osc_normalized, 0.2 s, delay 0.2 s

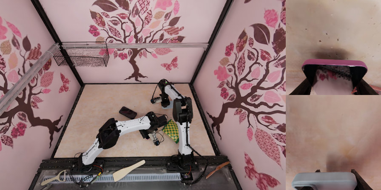R 452 -245 45, 6 -10 -99, 99 10 5, 49. L 208 -87 39, 19 11 -98, -51 86 0, 70. Camera -130 -45 877, 64 -2 -77, -2 -100 0

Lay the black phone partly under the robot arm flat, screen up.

[0.000, 0.000, 0.000, -0.001, 0.004, 0.000, 0.86, -0.001, -0.003, 0.007, -0.003, -0.002, 0.000, 0.37]
